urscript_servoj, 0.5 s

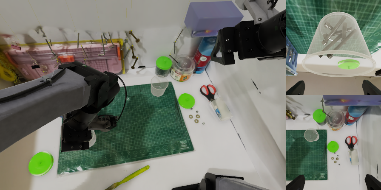R joints -14 77 99 -83 -5 -13, 280 -280 310, 48 -2 -88, 0 -100 2, 92. L joints -36 100 68 -77 -22 44, 224 149 83, -2 49 -87, -99 -10 -3, 87. Camera 50 -14 558, 50 -14 -85, -16 -98 6
servoj([-0.2408, 1.3451, 1.7342, -1.4569, -0.0902, -0.2205]) # right
rq_move(0) # right
servoj([-0.6339, 1.7372, 1.1887, -1.3443, -0.3783, 0.7686]) # left
rq_move(13) # left

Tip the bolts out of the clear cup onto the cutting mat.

servoj([-0.7471, 1.7863, 1.2268, -1.3984, -0.5255, 0.8743]) # left
rq_move(11) # left
